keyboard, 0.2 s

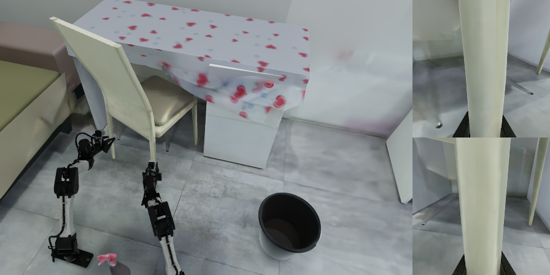R -230 1256 951, 1 -5 100, 100 2 0, 26. L -516 1265 1148, 62 1 78, 78 -1 -62, 24. Camera 1453, 4 73 68, 100 -5 0

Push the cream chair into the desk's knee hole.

R> d7 r3 w10 q1 x26 L> d8 r1 w6 q1 x24
